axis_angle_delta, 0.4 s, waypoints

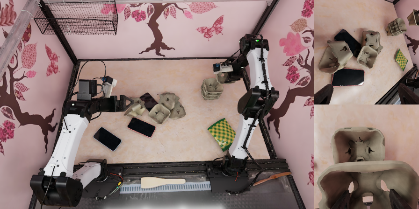R 439 -344 187, 13 20 -97, 99 1 14, 55. L 269 178 238, 42 -64 -64, -31 -77 56, 92. Camera -126 47 917, 49 -2 -87, -4 -100 0

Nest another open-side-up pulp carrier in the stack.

right position: 0.0 4.0 -3.0; rotation: 0.08 0.99 -0.10 3.7; gripper: 6.5
left position: 0.0 0.0 0.0; rotation: 0.31 -0.93 -0.20 0.1
